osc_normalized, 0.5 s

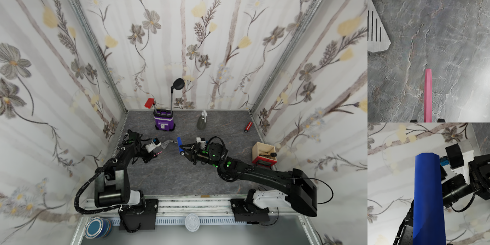R 217 70 280, 42 90 -11, -27 0 -96, 24. L 276 246 85, 24 -53 -82, -83 -55 11, 15. Camera -112 73 897, 63 -2 -78, -1 -100 1

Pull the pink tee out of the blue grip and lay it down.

[-0.204, 0.000, -0.036, 0.013, 0.026, 0.220, 1.00, -0.130, 0.104, -0.218, 0.044, -0.086, -0.154, 1.00]
